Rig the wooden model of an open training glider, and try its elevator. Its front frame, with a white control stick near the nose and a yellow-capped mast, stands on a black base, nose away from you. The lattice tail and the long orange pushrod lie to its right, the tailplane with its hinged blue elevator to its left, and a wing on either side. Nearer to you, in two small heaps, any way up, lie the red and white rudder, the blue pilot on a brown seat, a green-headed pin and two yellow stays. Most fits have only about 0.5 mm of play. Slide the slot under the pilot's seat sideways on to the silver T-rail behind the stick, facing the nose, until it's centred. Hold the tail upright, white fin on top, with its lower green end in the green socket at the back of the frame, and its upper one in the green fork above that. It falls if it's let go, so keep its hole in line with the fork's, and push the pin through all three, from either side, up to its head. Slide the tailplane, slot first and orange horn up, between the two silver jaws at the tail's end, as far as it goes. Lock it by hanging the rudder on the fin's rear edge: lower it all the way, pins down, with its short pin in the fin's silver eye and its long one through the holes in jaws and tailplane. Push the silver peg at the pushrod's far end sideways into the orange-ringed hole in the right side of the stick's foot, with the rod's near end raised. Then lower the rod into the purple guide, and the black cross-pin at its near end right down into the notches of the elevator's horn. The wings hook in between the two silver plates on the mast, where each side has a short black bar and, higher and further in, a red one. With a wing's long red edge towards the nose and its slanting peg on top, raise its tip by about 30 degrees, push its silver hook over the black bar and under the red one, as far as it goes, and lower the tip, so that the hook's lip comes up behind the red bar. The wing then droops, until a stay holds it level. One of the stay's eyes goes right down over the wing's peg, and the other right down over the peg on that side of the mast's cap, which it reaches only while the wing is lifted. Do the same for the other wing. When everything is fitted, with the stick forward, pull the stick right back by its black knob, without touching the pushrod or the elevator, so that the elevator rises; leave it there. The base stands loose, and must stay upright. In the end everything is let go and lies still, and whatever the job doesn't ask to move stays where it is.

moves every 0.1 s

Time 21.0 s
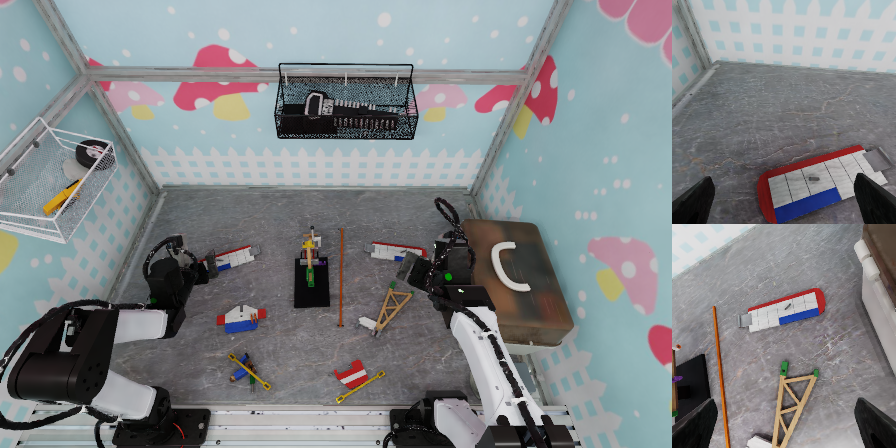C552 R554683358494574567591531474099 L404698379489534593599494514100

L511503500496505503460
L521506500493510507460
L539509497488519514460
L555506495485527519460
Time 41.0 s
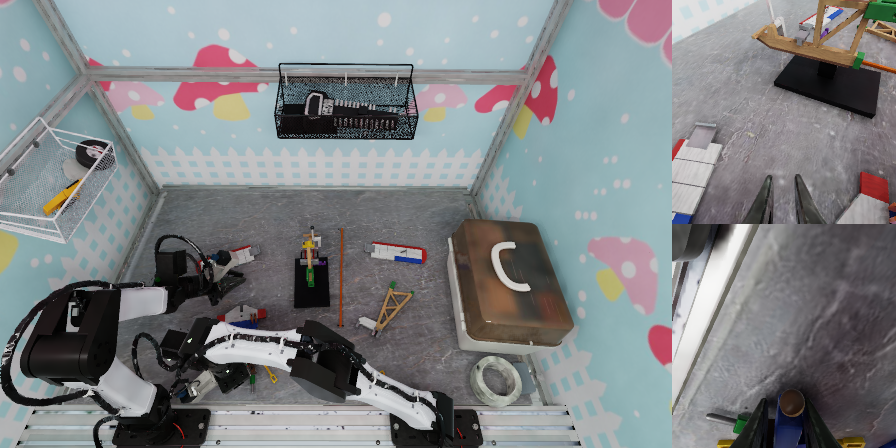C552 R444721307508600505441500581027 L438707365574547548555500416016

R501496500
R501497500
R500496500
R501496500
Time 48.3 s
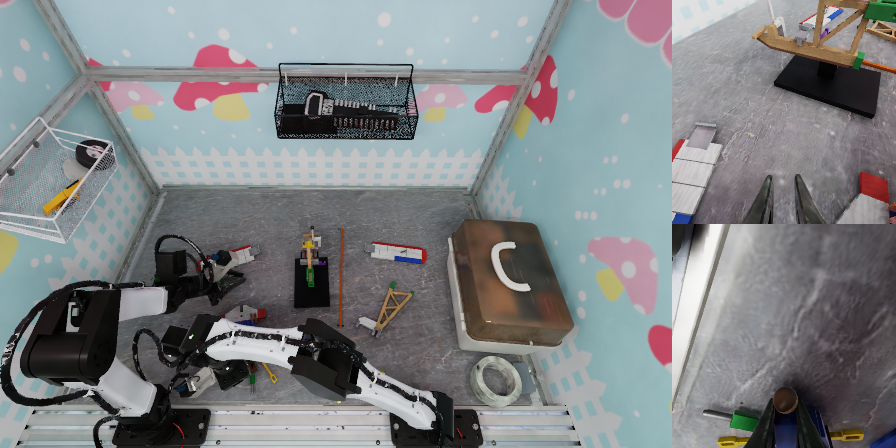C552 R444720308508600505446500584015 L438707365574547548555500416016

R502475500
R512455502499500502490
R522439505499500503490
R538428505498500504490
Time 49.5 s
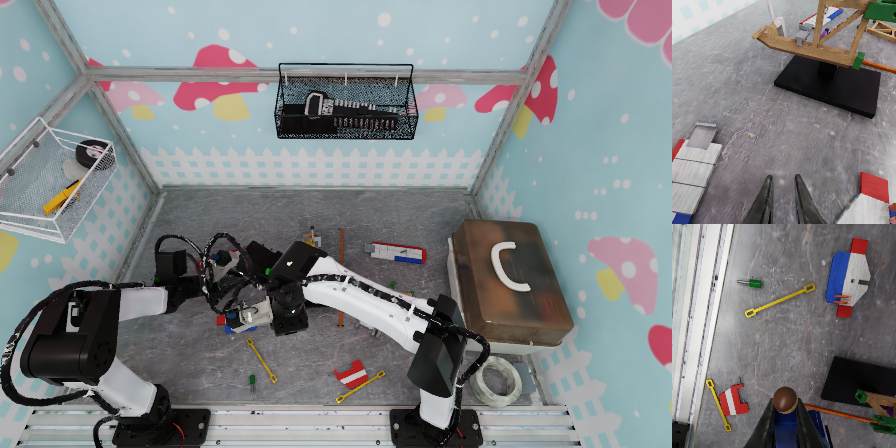C552 R474677321480598501469493595015 L438707365574547548555500416016

R450484563492525544490
R449476570493523546490
R452470575495521547490
R461468578496518547490
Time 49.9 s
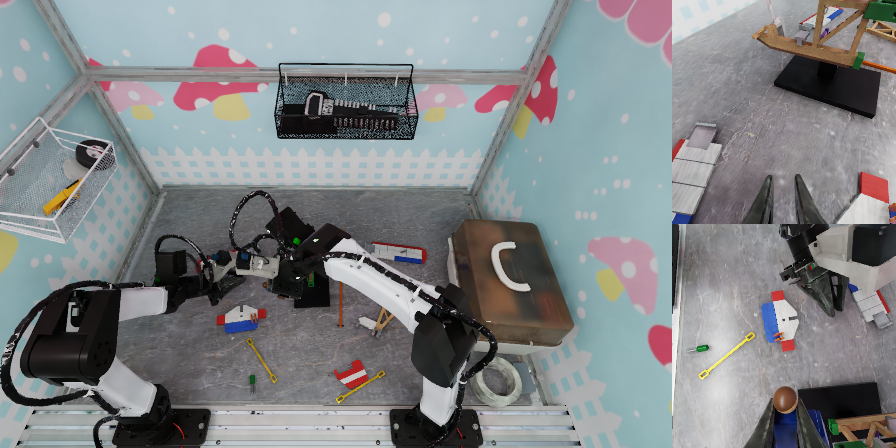C552 R464675345443581508505494600015 L438707365574547548555500416016

R468469580497515545490
R479468580498512544490
R488465579500509544490
R503461574503506542490
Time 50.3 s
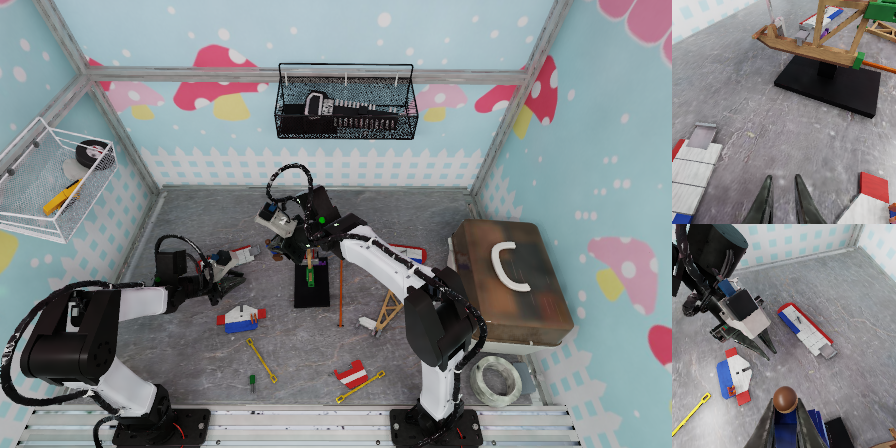C552 R463671371420556519526504597015 L438707365574547548555500416016

R513458571506503541490
R528459563510499538490
R538461556512497536490
R550468543515494531490
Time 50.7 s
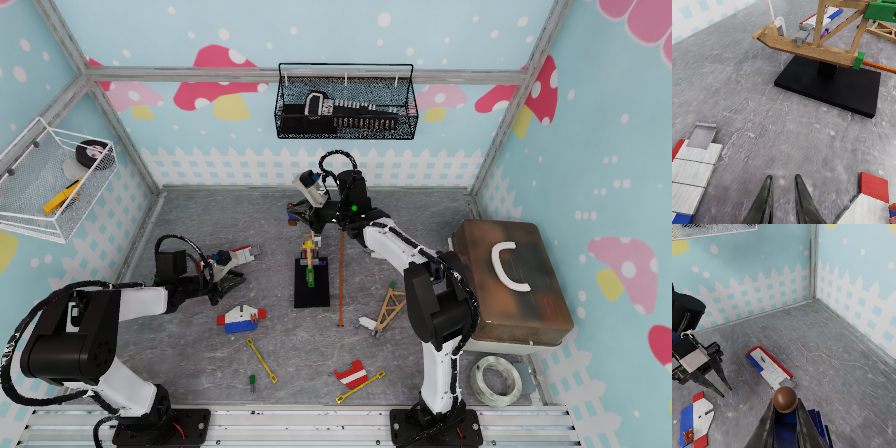C552 R472665392409530528532510594014 L438707365574547548555500416016

R557473533517491527490
R563483519519489520490
R567491510520488515490
R567506498520487508490
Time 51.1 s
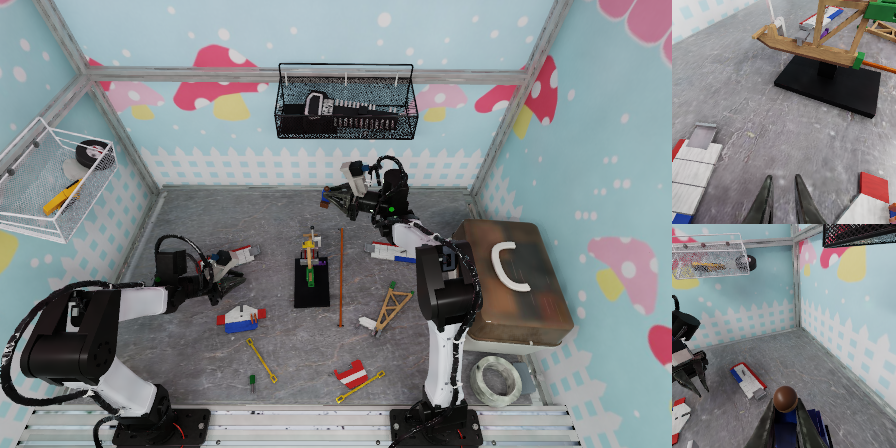C552 R497663405404504529529506595014 L438707365574547548555500416016

R566517491520486503490
R555535483517485498490
R546548479514484495490
R515553476508484494490
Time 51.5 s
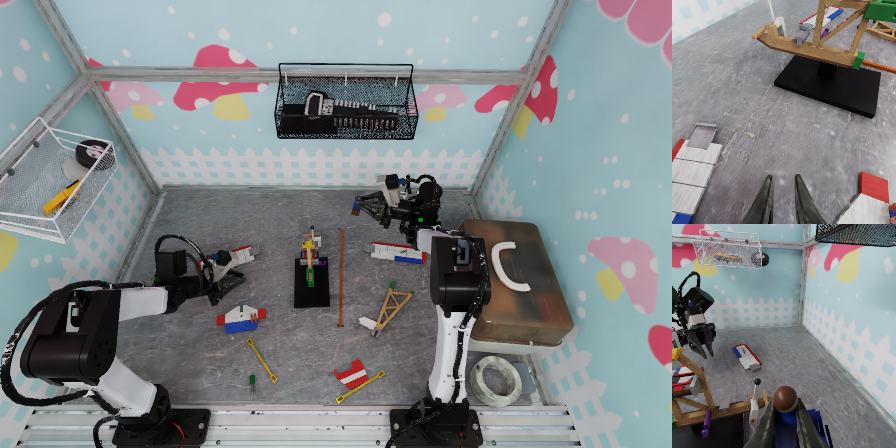C552 R516671405402500522522497598014 L438707365574547548555500416016

R491553476505485495490
R472549473501486495490
R463549470498486495490
R458552462495486495490
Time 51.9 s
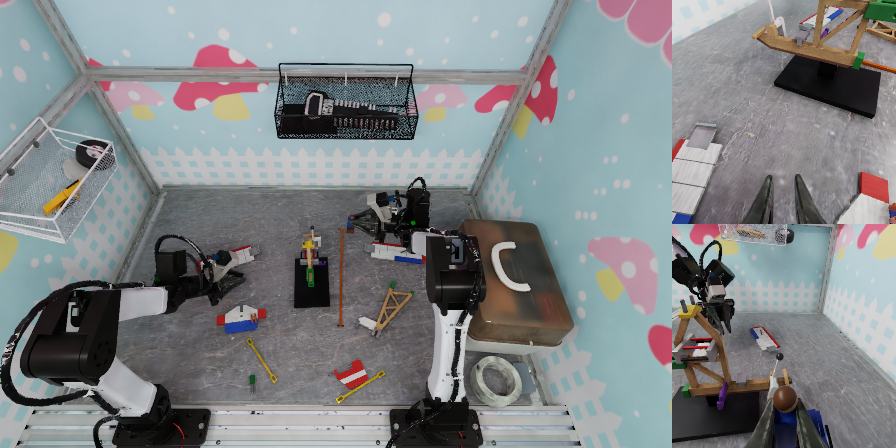C552 R510686398401506508508495600014 L438707365574547548555500416016

R458551457494487494490
R464539465496490496490
R470530475497494497490
R481520486499497499490
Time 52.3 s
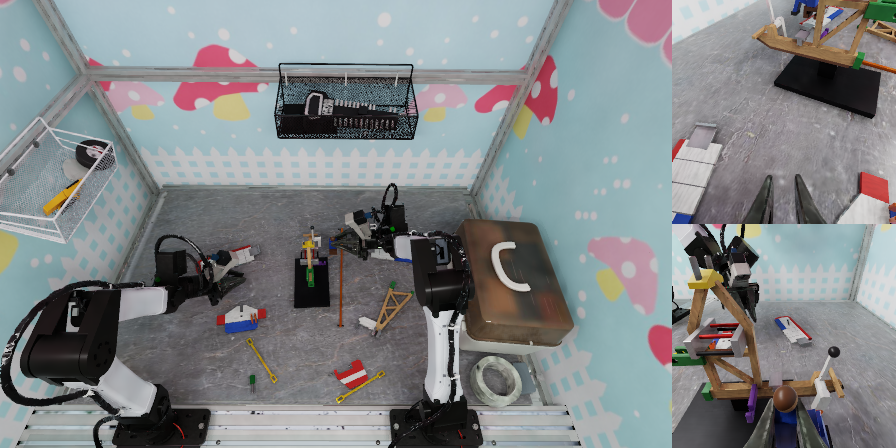C552 R499695388401511498498500600015 L438707365574547548555500416016

R488513494
R494508499
R496506499
R497506499
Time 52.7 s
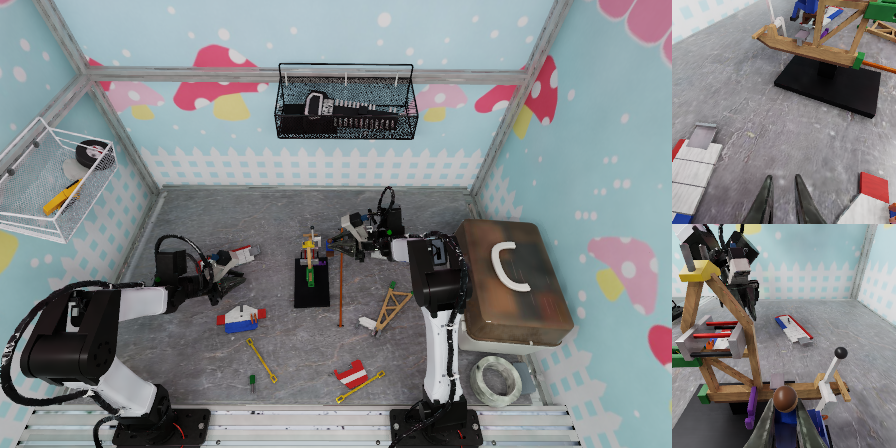C552 R497696387401512498498500600015 L438707365574547548555500416016

R497507498
R497507497
R497508497
R498507497
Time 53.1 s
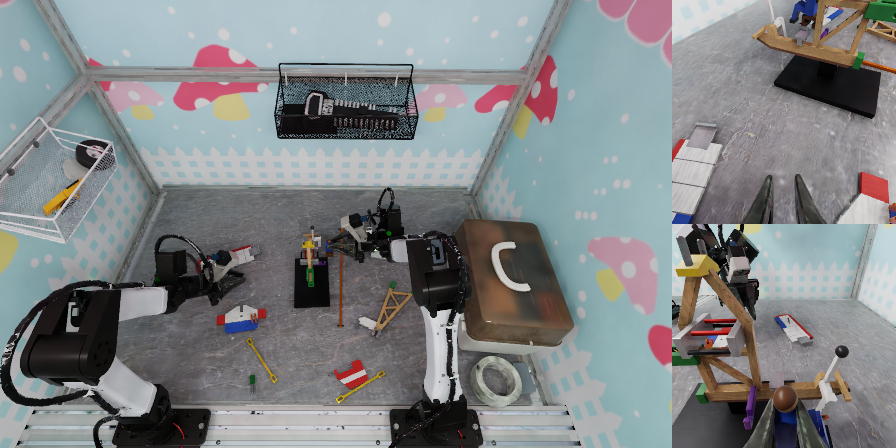C552 R496698387401512498498500600015 L438707365574547548555500416016

R498504497
hold
R500498499
R500498499
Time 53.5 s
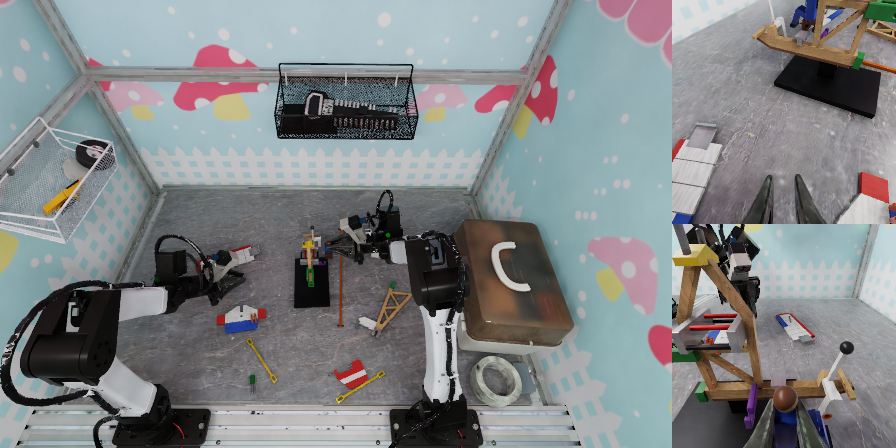C552 R496699387401511497497499600014 L438707365574547548555500416016

hold
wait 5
R497497499
R493496498
R490495498
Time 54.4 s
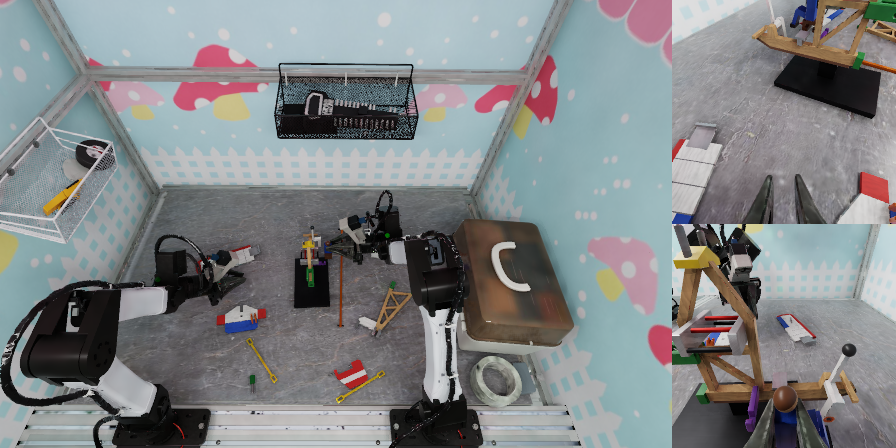C552 R495698386401511496496500600014 L438707365574547548555500416016

R488495498500499500490
R490495500
R492495502
R492496504
